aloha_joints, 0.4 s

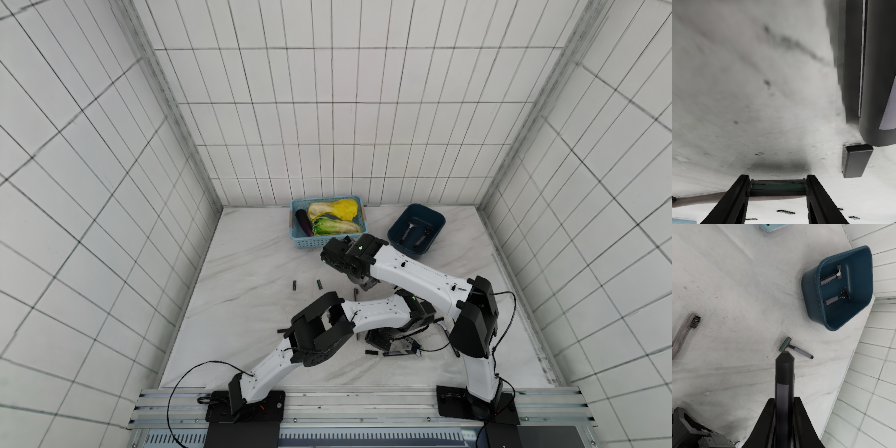R joints 60 116 110 -84 40 18, 312 -58 191, 51 -37 -77, 41 -68 60, 12. L joints -68 134 105 -75 -14 43, 183 -42 17, 14 31 -94, -92 39 -1, 38. Camera -118 61 892, 65 0 -76, 0 -100 -1
[-1.191, 2.346, 1.829, -1.301, -0.252, 0.750, 0.41, 1.046, 2.020, 1.911, -1.469, 0.694, 0.319, 0.13]

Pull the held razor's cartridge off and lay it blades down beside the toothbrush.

[-1.191, 2.346, 1.829, -1.307, -0.251, 0.750, 0.54, 1.046, 2.020, 1.911, -1.466, 0.694, 0.319, 0.00]
